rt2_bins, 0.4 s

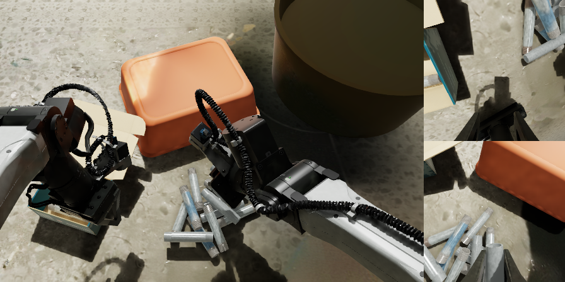R 288 -21 127, 49 39 -78, 74 -66 14, 20. L 198 186 123, -16 -27 -95, -38 -87 31, 39. Camera 0 4 720, 51 -2 -86, -1 -100 1

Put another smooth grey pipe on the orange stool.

0 160 114 139 129 133 113 255 126 117 127 122 117 103 150
